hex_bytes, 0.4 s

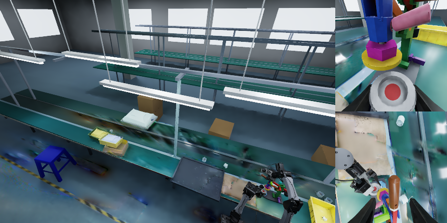R 1026 1439 1004, -22 83 51, 50 -35 79, 55. L 1052 1675 976, 97 17 15, 15 1 -99, 60. Camera 1754, 0 54 84, 100 0 0

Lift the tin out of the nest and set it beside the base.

8008008008008008006507D699F7676D27F981ACBB
